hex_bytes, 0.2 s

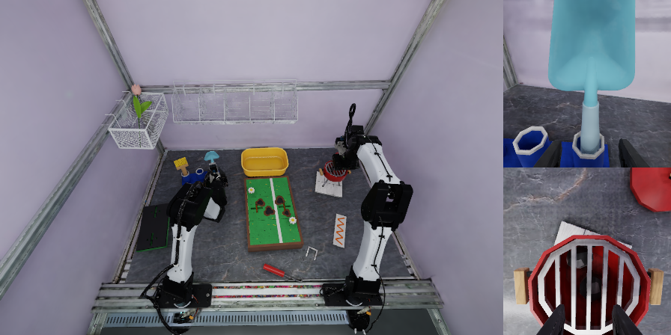R 394 738 606, -2 95 32, 100 0 6, 36. L -189 783 630, -27 2 96, 96 2 27, 47. Camera 877, -1 77 64, 100 1 0

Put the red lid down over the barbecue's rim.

8D78496F27AF8AB7EC9D58008008008008008007AE
